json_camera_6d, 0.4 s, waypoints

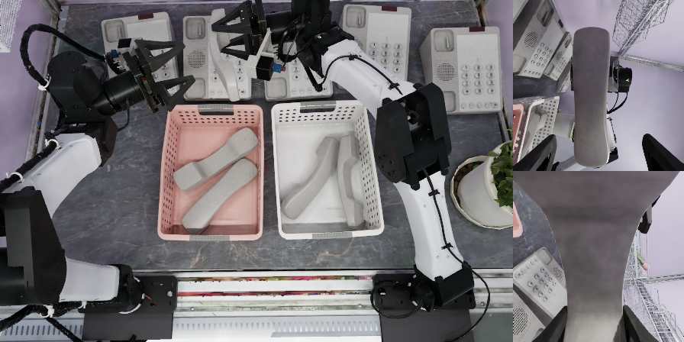R -71 -258 697, -99 15 1, -9 -47 -88, 48. L -133 -194 655, 86 -47 19, -7 -48 -87, 79. Camera 796, -1 -30 -95
{"right": {"position": [-0.071, -0.258, 0.697], "rotation": [0.130, 0.869, -0.477, -0.085, -0.470, -0.879], "gripper": 0.048}, "left": {"position": [-0.133, -0.194, 0.655], "rotation": [-0.504, -0.738, 0.448, -0.068, -0.484, -0.873], "gripper": 0.079}}

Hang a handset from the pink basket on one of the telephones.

{"right": {"position": [-0.071, -0.258, 0.698], "rotation": [0.127, 0.869, -0.478, -0.085, -0.471, -0.878], "gripper": 0.004}, "left": {"position": [-0.124, -0.204, 0.657], "rotation": [-0.532, -0.732, 0.425, -0.091, -0.449, -0.889], "gripper": 0.079}}
